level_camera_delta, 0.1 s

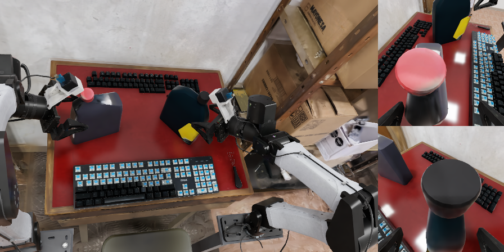R 256 699 462, -66 55 51, 62 2 78, 95. L -95 699 411, 79 52 32, 42 -8 -90, 95. Camera 1325, 25 83 50, 96 -29 0

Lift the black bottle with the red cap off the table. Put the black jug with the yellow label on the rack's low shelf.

R483506521504503501500 L510507524506494504500
